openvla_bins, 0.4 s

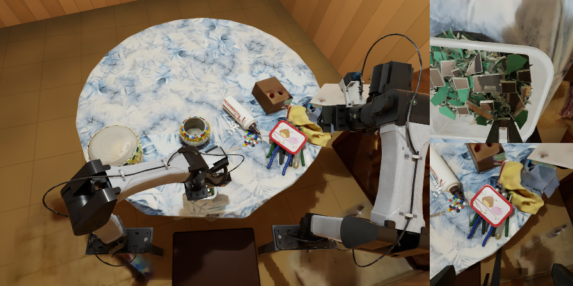R 341 -62 677, -6 0 100, 100 -2 6, 92. L -64 163 821, -4 46 88, 21 87 -45, 9. Camera 867, 2 -46 -89

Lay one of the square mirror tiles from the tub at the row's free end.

128 128 128 128 128 128 255 129 126 124 128 128 128 16
